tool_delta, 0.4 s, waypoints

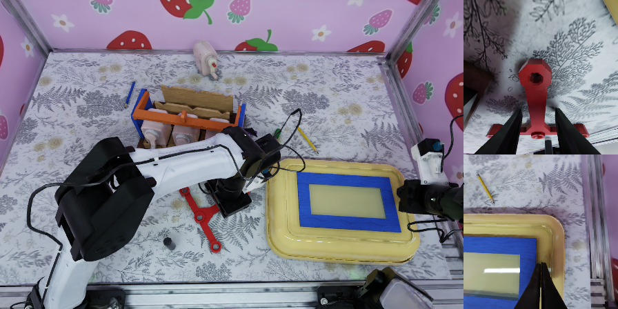R 399 594 226, -4 88 47, 100 6 -4, 0. L -5 680 222, -14 99 -8, 51 0 -86, 47. Camera 696, 2 88 47, 100 -3 0

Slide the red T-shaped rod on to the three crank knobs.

R500500500 L498499501500499499497
